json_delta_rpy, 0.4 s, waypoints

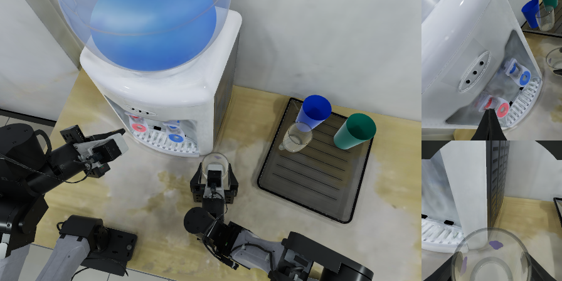R 247 45 81, 97 17 -20, 17 -98 2, 72. L 222 246 279, 79 -46 -41, -61 -52 -59, 0. Camera 58 14 806, 34 8 -94, 22 -97 0

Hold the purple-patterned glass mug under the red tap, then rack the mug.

{"right": {"position": {"x": -33.8, "y": 44.7, "z": 18.2}, "rotation": {"roll": 0.8, "pitch": 1.8, "yaw": 0.4}, "grip": 0.57}, "left": {"position": {"x": 4.2, "y": 8.1, "z": 12.3}, "rotation": {"roll": 0.9, "pitch": -1.9, "yaw": 2.4}}}
